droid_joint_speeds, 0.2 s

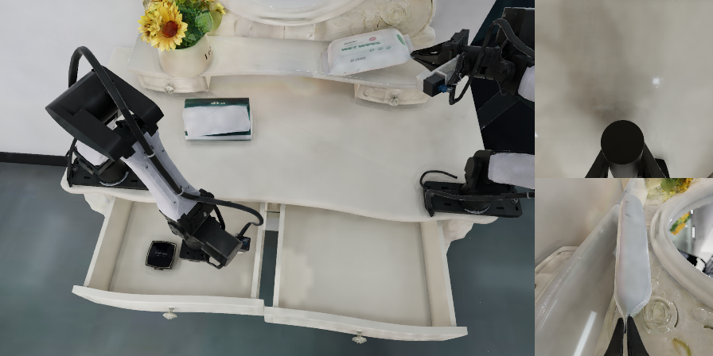R joints 3 55 27 -7 -51 -114, 254 -258 326, 48 80 -36, 25 27 93, 2. L joints -121 117 43 -22 1 -30, -121 196 48, 5 10 -99, -100 0 -5, 25. Camera -384 0 908, 47 6 -88, 9 -100 -1

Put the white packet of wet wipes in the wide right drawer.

[0.00, 0.01, 0.03, -0.04, -0.01, -0.05, 1.00, -0.01, 0.17, -0.01, 0.20, -0.01, -0.04, 1.00]
